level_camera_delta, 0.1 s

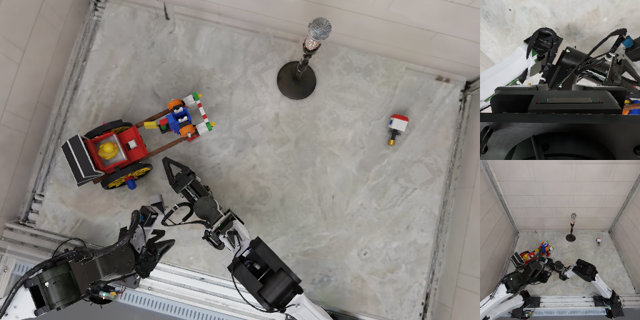R -192 1051 134, -67 3 74, 3 100 -2, 30. L -168 908 -60, 64 72 29, -71 41 57, 30. Camera 1139, 0 99 13, 100 0 0

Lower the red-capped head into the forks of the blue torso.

R503480497502500502501 L500500500
